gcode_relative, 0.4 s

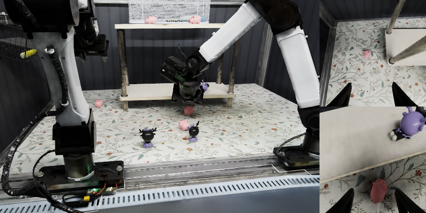R 361 -44 59, 72 -21 -66, -32 -95 -6, 68. L 371 302 233, 69 -3 -73, -6 -100 -1, 67. Camera -445 175 364, 92 -12 -37, -13 -99 0

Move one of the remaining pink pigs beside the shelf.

T1 G91 G1 X0.6 Y-0.5 Z0.4 A0.0 B0.2 C0.1 S69.4
T2 G91 G1 X22.3 Y12.8 Z-37.4 A0.3 B2.1 C-1.2 S68.1
